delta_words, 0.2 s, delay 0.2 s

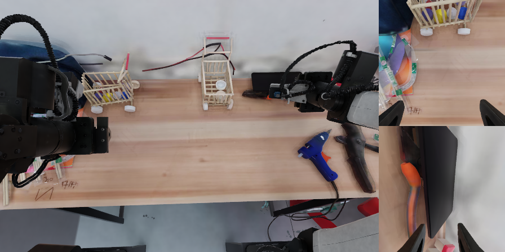R 323 483 384, -2 67 74, -3 -74 67, 40. L -217 416 194, -1 89 45, 100 0 3, 94. Camera 545, 2 89 46, 100 -2 0

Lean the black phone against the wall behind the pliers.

R left 1 down 20 away 5 cw 1 close 1 L right 0 tipaway 0
